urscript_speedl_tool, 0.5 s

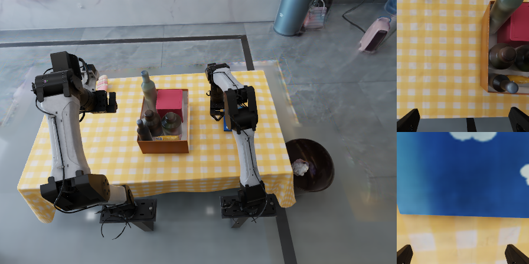R 85 857 644, 7 100 -4, -6 -3 -100, 95. L -332 584 458, -3 89 45, 100 0 5, 95. Camera 893, -1 85 52, 100 1 0

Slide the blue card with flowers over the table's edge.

speedl(in_tool([0.002, -0.006, 0.027, 0.00, 0.00, 0.00]), a=5) # right
rq_move(0) # right
speedl(in_tool([0.000, 0.000, 0.000, 0.00, 0.00, 0.00]), a=5) # left
rq_move(0) # left
